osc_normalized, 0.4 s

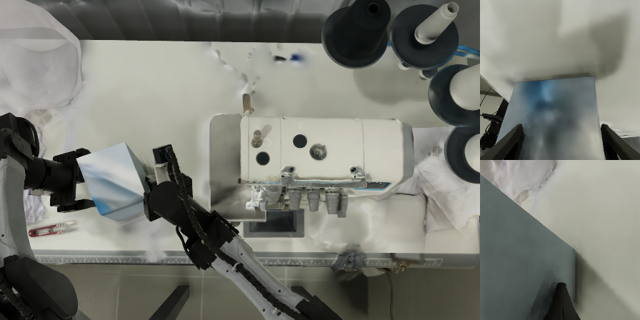R 366 207 73, 49 63 -61, 39 -78 -49, 0. L 354 314 73, -8 -50 -86, 99 7 -13, 77. Camera 286 29 925, 15 -1 -99, 1 -100 2

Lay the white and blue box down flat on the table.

[0.003, -0.007, 0.011, 0.000, 0.000, 0.000, 1.00, -0.002, 0.003, 0.004, 0.003, 0.000, 0.001, -0.63]
